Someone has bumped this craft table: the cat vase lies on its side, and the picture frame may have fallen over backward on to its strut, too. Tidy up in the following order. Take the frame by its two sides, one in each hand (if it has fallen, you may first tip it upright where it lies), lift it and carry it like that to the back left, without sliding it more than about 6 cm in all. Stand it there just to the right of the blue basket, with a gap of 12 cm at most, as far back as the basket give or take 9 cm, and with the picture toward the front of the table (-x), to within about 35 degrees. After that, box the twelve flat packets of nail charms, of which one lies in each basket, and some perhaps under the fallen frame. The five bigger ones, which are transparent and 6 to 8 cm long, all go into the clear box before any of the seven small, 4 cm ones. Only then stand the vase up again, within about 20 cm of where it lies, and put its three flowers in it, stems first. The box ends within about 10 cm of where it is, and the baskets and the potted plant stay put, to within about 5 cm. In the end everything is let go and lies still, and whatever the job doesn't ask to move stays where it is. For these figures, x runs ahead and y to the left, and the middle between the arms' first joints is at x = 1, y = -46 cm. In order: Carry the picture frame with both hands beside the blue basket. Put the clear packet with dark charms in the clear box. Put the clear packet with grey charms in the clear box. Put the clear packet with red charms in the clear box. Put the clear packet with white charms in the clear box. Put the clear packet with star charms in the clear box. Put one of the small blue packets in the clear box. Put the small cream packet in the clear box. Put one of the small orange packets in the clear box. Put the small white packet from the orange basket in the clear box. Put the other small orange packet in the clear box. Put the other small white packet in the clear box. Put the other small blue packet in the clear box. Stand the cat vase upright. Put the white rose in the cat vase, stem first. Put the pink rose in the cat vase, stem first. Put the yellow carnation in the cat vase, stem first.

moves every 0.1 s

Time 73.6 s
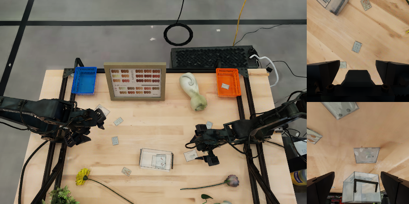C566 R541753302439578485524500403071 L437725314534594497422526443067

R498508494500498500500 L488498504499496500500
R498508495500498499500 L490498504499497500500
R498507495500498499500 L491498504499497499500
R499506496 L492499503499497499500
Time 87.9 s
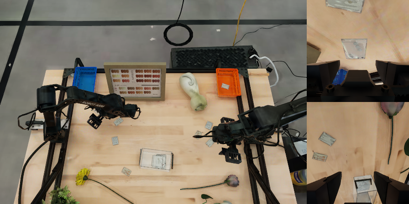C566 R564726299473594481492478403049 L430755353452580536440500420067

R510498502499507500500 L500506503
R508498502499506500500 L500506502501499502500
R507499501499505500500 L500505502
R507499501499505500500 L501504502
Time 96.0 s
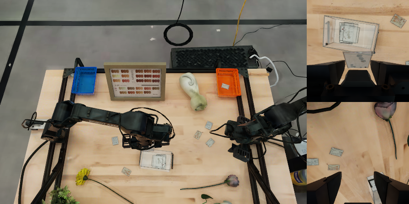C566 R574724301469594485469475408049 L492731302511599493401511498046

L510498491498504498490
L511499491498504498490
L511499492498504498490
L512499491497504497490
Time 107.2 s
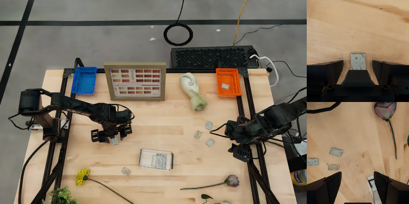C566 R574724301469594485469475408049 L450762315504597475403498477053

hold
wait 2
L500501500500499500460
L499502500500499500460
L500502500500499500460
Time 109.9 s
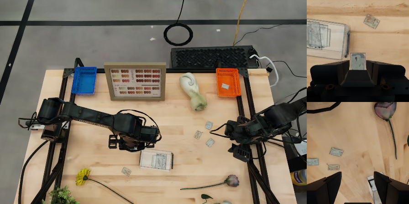C566 R574724301469594485469475408049 L476738301499600490400499499029

L513498492502503501490
L512498493502503501490
L511497494502503500490
L510498494502503500490
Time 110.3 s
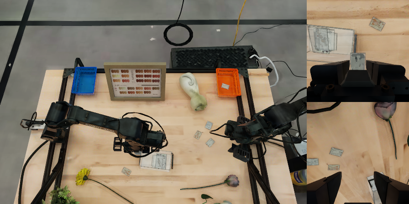C566 R574724301469594485469475408049 L481738298499600493400499503029

L512500493502503500490
L513500493502503500490
L513500493502502500490
L511499494501502500490
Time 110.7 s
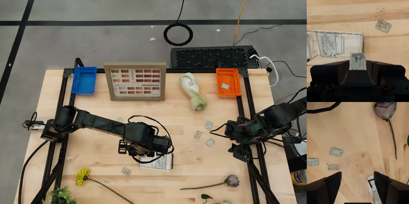C566 R574724301469594485469475408049 L486738296498600496400499507029

L510501494502502501490
L512502494502503501490
L513503493502503500490
L512503493502503500490
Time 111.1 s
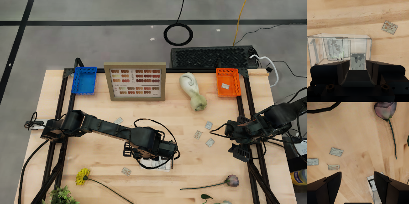C566 R574724301469594485469475408049 L490739293498600498401498510029

L510502494
L506506497
L503509498501501500490
L502511498
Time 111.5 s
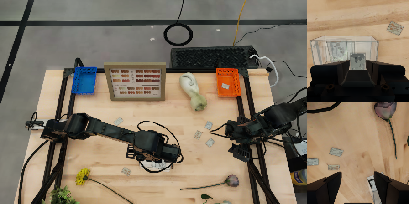C566 R574724301469594485469475408049 L493742292498600500401498511029

L502510499
L502509498
L502508499
L502507499500501500490
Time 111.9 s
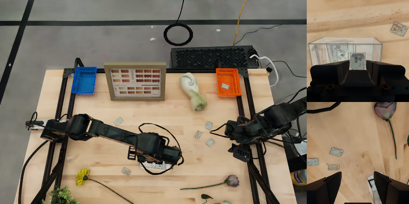C566 R574724301469594485469475408049 L493745291498600500401498512029

L500507499
L499506499
L499506500
L500505500
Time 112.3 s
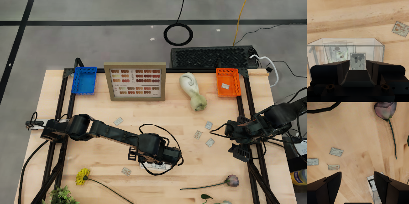C566 R574724301469594485469475408049 L493748291498600500401498512029

L500505500
L500504500
L499505500
L499505499
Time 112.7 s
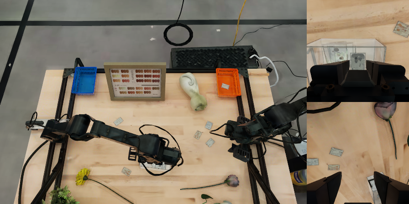C566 R574724301469594485469475408049 L493749291498600500401498512029

L500505500
L500504500
L500505500
L500505500
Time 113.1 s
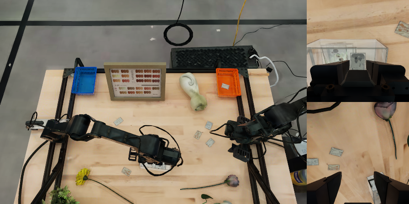C566 R574724301469594485469475408049 L493752291498600500401498512029

L500503500
hold
hold
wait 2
L499484500500501500517
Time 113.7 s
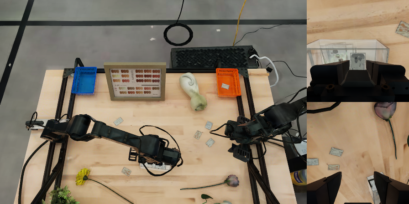C566 R574724301469594485469475408049 L494752291498600500401498512029

L499468500500500500517
L493465509503503499515
L486471518506506497500
L486486518506507497500
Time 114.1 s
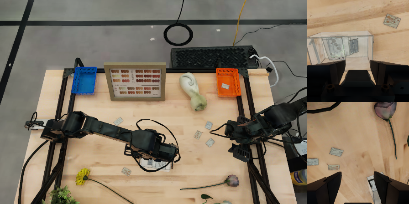C566 R574724301469594485469475408049 L490740295500600505402499518044

L488495513505505497500
L491500512504504498500
L491500512504504498500
L492499510503504498500
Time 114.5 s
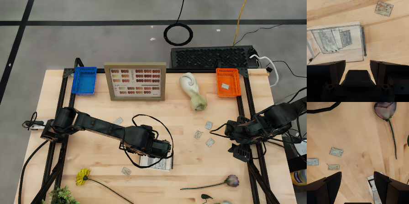C566 R574724301469594485469475408049 L486739300503599510403501524044

L491499510503504498500
L491499510503504498500
L491500512504504498500
L491500512504504498500
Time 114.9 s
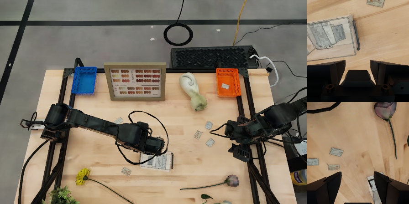C566 R574724301469594485469475408049 L482739304507599514404502529044

L492499511503504498500
L492499510503504498500
L491499511504504498500
L490500512504504498500
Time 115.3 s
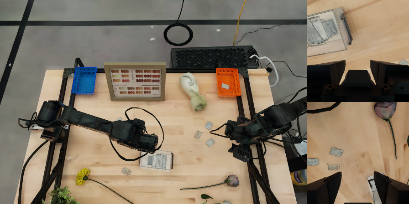C566 R574724301469594485469475408049 L479739309510598519406503535044

L490500512504504498500
L492499510503503498500
L492499510503503498500
L492500511503504498500
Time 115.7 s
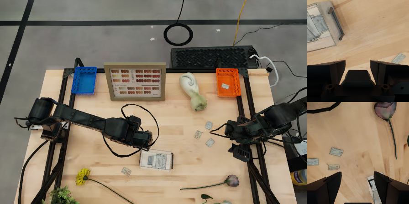C566 R574724301469594485469475408049 L475739313514597522408504540044

L491500511504504498500
L491500511504504497500
L491500510504504498500
L492500510503504498500
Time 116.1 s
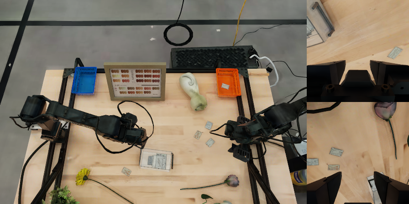C566 R574724301469594485469475408049 L472739317518595526411504545044

L491501511504504498500
L491502512504504497500
L491502511504505498500
L493502509503504498500
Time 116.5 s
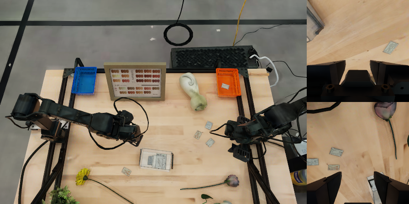C566 R574724301469594485469475408049 L469739321522593529414505550044

L492502510504504498500
L492504511504504498500
L492504511504504498500
L491505510504504498500
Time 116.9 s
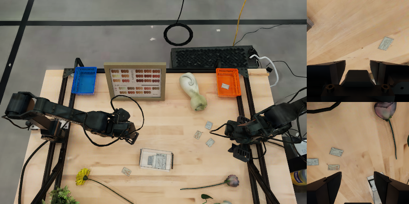C566 R574724301469594485469475408049 L465741326527591533417504556044

L492504509503504498500
L493506509504504498500
L493506510504504497500
L492508509504505498500
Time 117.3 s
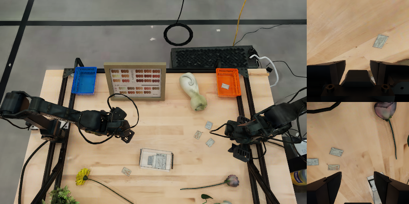C566 R574724301469594485469475408049 L462743330532588536421504561044

L492507510504505498500
L493507508504504498500
L494508508503503498500
L494508509503504497500
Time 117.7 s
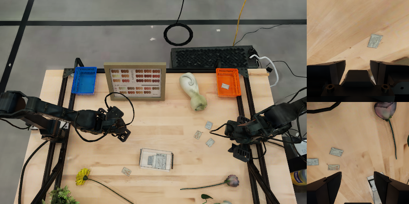C566 R574724301469594485469475408049 L459747333536585538425503566044

L493509509504504497500
L493510508504504498500
L494508507503503498500
L495508506503503498500
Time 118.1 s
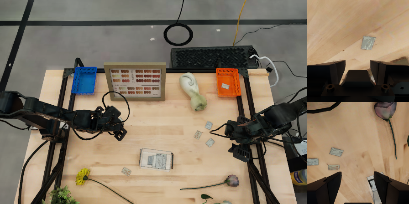C566 R574724301469594485469475408049 L456750336541582540428502570044

L495509506503503499500
L496509506503503499500
L496507506502503498500
L497506505502503498500
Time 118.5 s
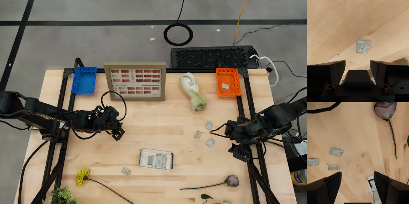C566 R574724301469594485469475408049 L454753339544580541431500573044

L497506504
L497506503502502499500
L498504502
L499504501
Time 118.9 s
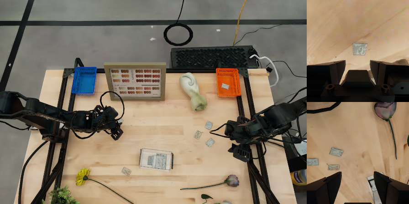C566 R574724301469594485469475408049 L454755340546578542434500575044

L499505500
L500505500
L500505501
L500505501
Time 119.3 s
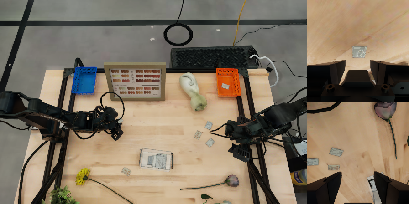C566 R574724301469594485469475408049 L453757340546578542433500574044

L500505501
L500505500
L500504500
L499505500
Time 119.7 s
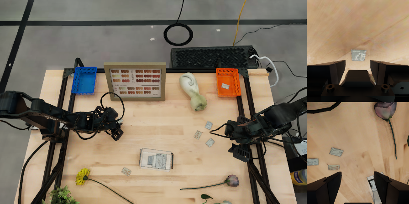C566 R574724301469594485469475408049 L453759340546578542433500574044

L500505500501501500500
L500505500
L500505501
L500503501
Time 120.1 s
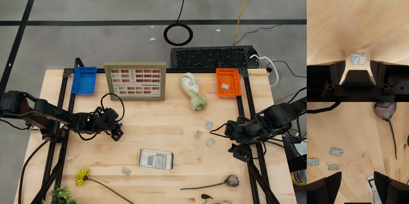C566 R574724301469594485469475408049 L453761340547578542434499575044

hold
hold
hold
hold
L501501499500500500460
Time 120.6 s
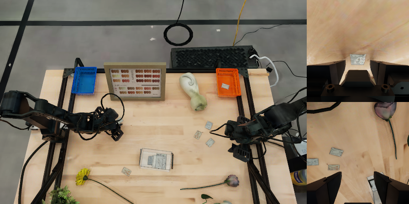C566 R574724301469594485469475408049 L453761340546578542434499575038

L500502499500500499460
L500501500500500500468
L500501500500500500473
L500500500500500500473
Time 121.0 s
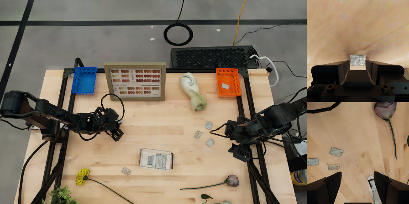C566 R574723301469594485469475408049 L453762340547578542434499575027

L499500500500500500474
hold
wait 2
L503488496498498501490
L507474492496496502490
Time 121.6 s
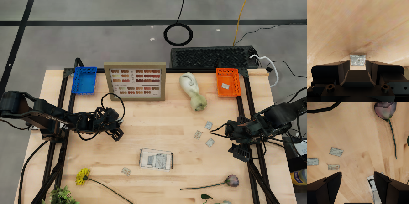C566 R574723301469594485469475408049 L454759339545579541433500574027

L514467484492492504490
L519467479490489505490
L522467476489487505490
L521470476489488505490
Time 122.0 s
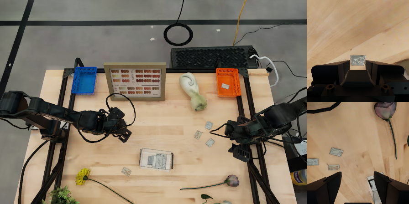C566 R574724301469594485469475408049 L461746331533587537422503563027

L521473477490489505490
L520477477490489505490
L515485482492492503490
L511491487495494502490
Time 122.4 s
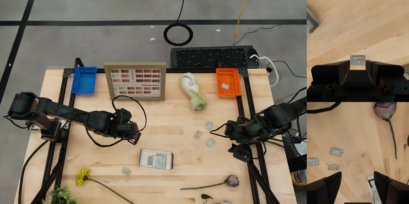C566 R574724301469594485469475408049 L467739323523593530414505552027

L510494490496496502490
L511493490496496501490
L509494491496496501490
L509495490497496502490
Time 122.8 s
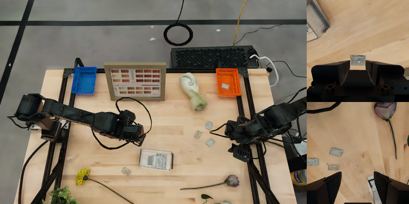C566 R574724301469594485469475408049 L471737319519595526412504547027

L510496489497496502490
L510496489496496501490
L510496489496495501490
L510497490496496501490
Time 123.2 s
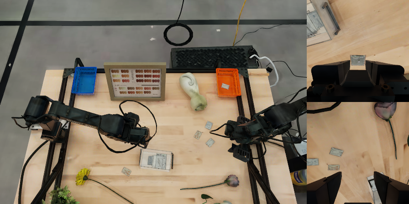C566 R574724301469594485469475408049 L475736315515596523409504541027

L510498490496496502490
L509499489496496502490
L510499488497496502490
L510499488497496501490
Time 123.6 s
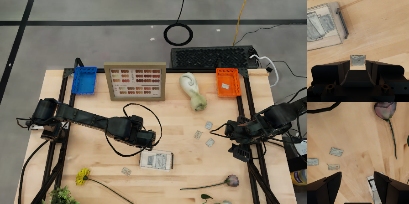C566 R574724301469594485469475408049 L478736311510598519407503536027

L510499490496496501490
L510499490496496501490
L510499489496496502490
L510500489497496502490
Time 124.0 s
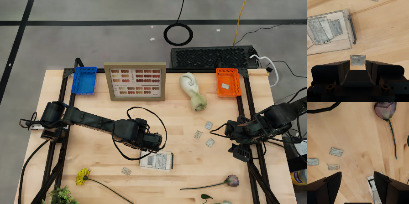C566 R574724301469594485469475408049 L482736307507599515405502531027

L510499488496496501490
L509500489497496501490
L509499490496496502490
L510499489496496502490
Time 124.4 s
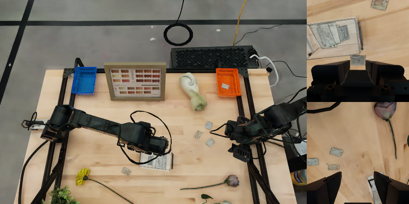C566 R574724301469594485469475408049 L485736302504599512403501525027

L511499489496496501490
L510499488496496501490
L509499489497497501490
L509501489497497501490
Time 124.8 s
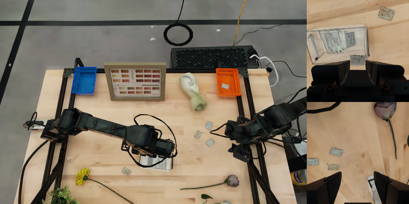C566 R574724301469594485469475408049 L489736298501600506402500520027

L509504490497496502490
L510505489496496502490
L510505490496496502490
L507504492497497501490
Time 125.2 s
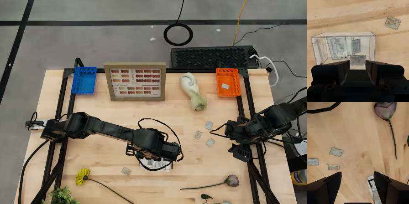C566 R574724301469594485469475408049 L493739293498600501401498515027

L504507496
L503509498
L502511499
L501511499
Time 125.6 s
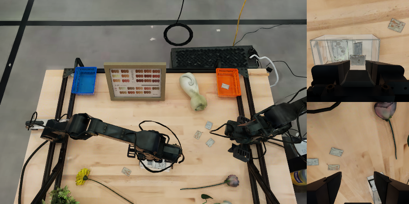C566 R574724301469594485469475408049 L493742293497600501401497514027

L501510499
L501508499
L502506500499499500490
L501504500
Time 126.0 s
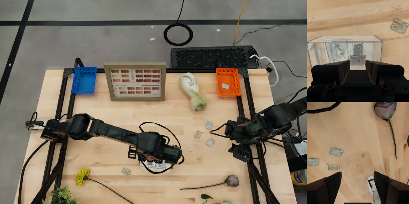C566 R574724301469594485469475408049 L494746292497600500401497513027

L501504500
L501504500
L500505500
L501505500
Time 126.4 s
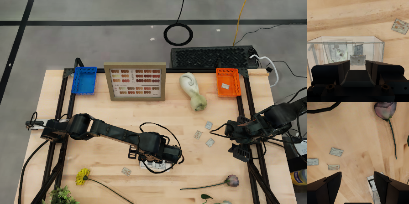C566 R574724301469594485469475408049 L493748292497600500401497513027

L500505500
L501504500
L501505500
L501503500
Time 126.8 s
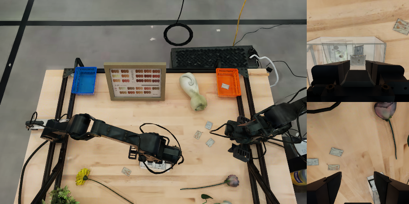C566 R574724301469594485469475408049 L493750292497600500401497513027

L500504500
L500505500
L500505500
L501504500
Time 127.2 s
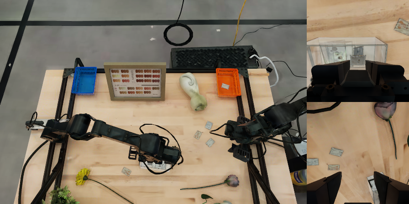C566 R574724301469594485469475408049 L493752292497600500401497513027

L501503500
hold
hold
hold
